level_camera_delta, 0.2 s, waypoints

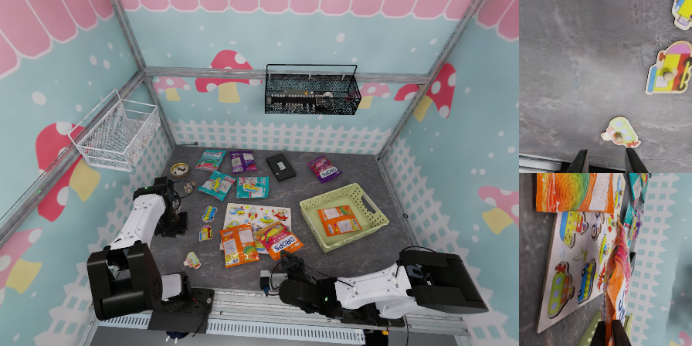R 92 741 256, -33 39 86, -15 -92 36, 7. L -282 732 323, 0 100 0, 98 0 20, 28. Camera 833, 1 77 64, 100 -1 0

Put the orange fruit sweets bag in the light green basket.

R501446500501500500493 L500500499499500499499
